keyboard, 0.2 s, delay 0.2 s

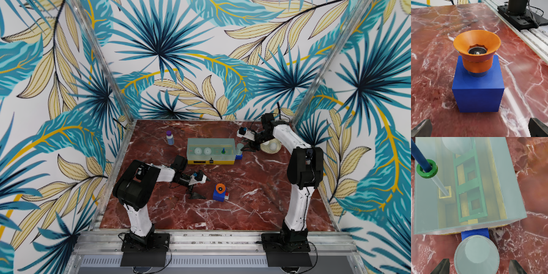R 217 773 555, -64 76 12, 17 -1 98, 55. L 12 831 330, 91 35 -23, -25 1 -97, 90. Camera 889, 1 78 62, 100 -1 0

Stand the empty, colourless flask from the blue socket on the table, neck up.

R> a1 f2
